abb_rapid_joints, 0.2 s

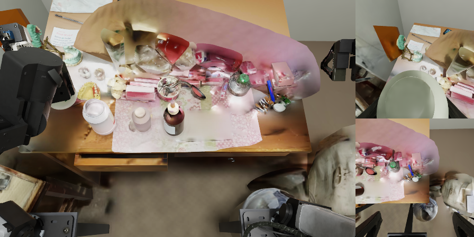R joints -14 76 99 -84 -5 -11, 270 -360 324, 48 -2 -87, -2 -100 1, 93. L joints -35 64 56 -39 -41 -32, 303 232 251, 81 24 -54, 26 -96 -3, 71. Camera 1 -25 720, 38 -3 -92, -2 -100 3
T_ROB_R: MoveAbsJ [-13.6,75.9,98.8,-84.3,-5.4,-11.5], vmax, fine, tool0;
T_ROB_R: g_MoveTo 93.2;
T_ROB_L: MoveAbsJ [-34.7,63.7,56.5,-39.0,-41.0,-32.3], vmax, fine, tool0;
T_ROB_L: g_MoveTo 71.1;

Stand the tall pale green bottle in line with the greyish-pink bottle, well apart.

T_ROB_L: MoveAbsJ [-30.6,59.2,48.3,-33.0,-43.6,-33.0], vmax, fine, tool0;
T_ROB_L: g_MoveTo 30.0;
